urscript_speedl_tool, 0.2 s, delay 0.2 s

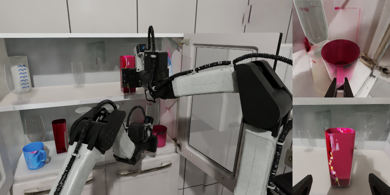R -47 146 757, -41 0 91, 91 0 41, 89. L 34 459 817, 45 20 87, 89 1 -46, 11. Camera 528, 0 31 95, 100 0 0

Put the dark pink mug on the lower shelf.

speedl(in_tool([0.000, 0.000, 0.000, 0.00, 0.00, 0.00]), a=5) # right
rq_move(16) # right
speedl(in_tool([0.000, 0.000, 0.000, 0.03, 0.00, -0.03]), a=5) # left
rq_move(131) # left
